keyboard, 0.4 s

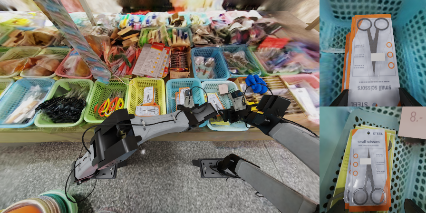R 370 485 231, -10 76 65, 96 -10 26, 75. L 153 498 262, 11 64 76, 99 -14 -3, 64. Camera 575, -1 89 46, 100 1 0

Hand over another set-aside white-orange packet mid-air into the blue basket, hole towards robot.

R> x1 L> a1 f5 x7
